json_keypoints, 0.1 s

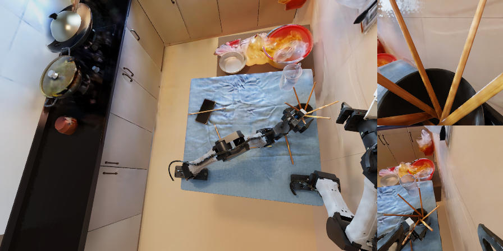R 248 -351 384, 83 -15 -54, -17 -99 1, 93. L 336 -274 69, 64 -76 -10, -76 -65 0, 93. Camera 2 4 1060, 25 30 -92, 8 -95 -29
{"right": {"points": [148.5, -333.2, 448.0, 257.9, -294.9, 383.3, 238.9, -406.5, 384.3]}, "left": {"points": [259.4, -182.4, 81.6, 293.2, -310.0, 69.1, 379.7, -237.0, 69.4]}}

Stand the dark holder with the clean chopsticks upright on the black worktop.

{"right": {"points": [147.1, -332.7, 450.0, 258.1, -294.7, 388.0, 238.5, -406.2, 388.0]}, "left": {"points": [264.0, -180.8, 77.5, 314.0, -294.7, 61.3, 369.3, -247.1, 61.9]}}
